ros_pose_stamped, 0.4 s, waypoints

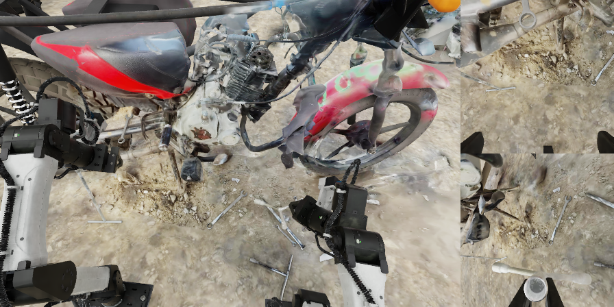R 226 -220 440, 64 40 -66, -15 -77 -62, 12. L 273 325 499, 50 0 -87, 1 -100 0, 94. Camera -111 -57 1040, 64 4 -76, 10 -99 3
right_pose: {position: {x: 0.2261, y: -0.2198, z: 0.4397}, orientation: {x: -0.893, y: 0.180, z: -0.299, w: 0.286}}
right_gripper: {position: 0.0118}
left_pose: {position: {x: 0.2730, y: 0.3254, z: 0.4993}, orientation: {x: -0.966, y: -0.004, z: -0.258, w: 0.000}}
left_gripper: {position: 0.0940}

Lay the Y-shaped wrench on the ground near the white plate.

right_pose: {position: {x: 0.2028, y: -0.3288, z: 0.3205}, orientation: {x: -0.969, y: 0.078, z: -0.085, w: 0.217}}
right_gripper: {position: 0.0000}
left_pose: {position: {x: 0.2762, y: 0.3411, z: 0.4909}, orientation: {x: -0.962, y: -0.009, z: -0.273, w: 0.006}}
